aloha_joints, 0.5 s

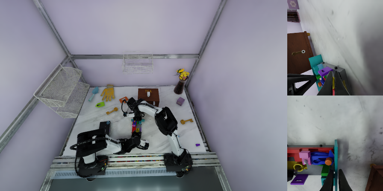R joints 42 123 97 -59 -4 -46, 311 -3 51, 1 11 -99, 100 -3 1, 8. L joints -73 105 31 33 -34 64, 194 -28 23, 71 -44 -55, -47 28 -84, 3. Camera -109 -49 904, 63 -2 -78, -3 -100 0
[-1.281, 1.839, 0.541, 0.571, -0.598, 1.115, 0.03, 0.737, 2.145, 1.696, -1.025, -0.068, -0.810, 0.08]

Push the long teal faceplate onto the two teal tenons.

[-1.277, 1.855, 0.522, 0.498, -0.582, 1.110, 0.04, 0.743, 2.132, 1.671, -1.015, -0.066, -0.803, 0.08]
